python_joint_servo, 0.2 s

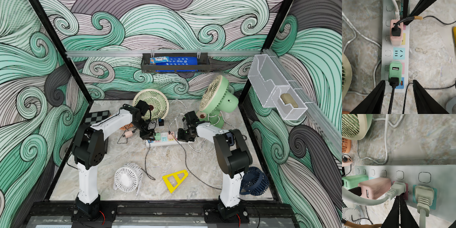R joints 20 110 69 -25 -21 22, 381 -97 45, 24 48 -85, 11 -88 -47, 0. L joints -25 119 96 -54 23 53, 378 57 86, 2 -43 -90, -99 -15 4, 51. Camera -128 -68 867, 65 2 -76, 1 -100 -2
right.servo_j([0.350, 1.913, 1.207, -0.437, -0.374, 0.391])
right.gripper.move(0.000)
left.servo_j([-0.434, 2.080, 1.679, -0.948, 0.394, 0.929])
left.gripper.move(0.051)

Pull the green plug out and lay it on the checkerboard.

right.servo_j([0.352, 1.924, 1.209, -0.464, -0.370, 0.391])
left.servo_j([-0.462, 2.122, 1.655, -0.829, 0.413, 0.921])
left.gripper.move(0.052)
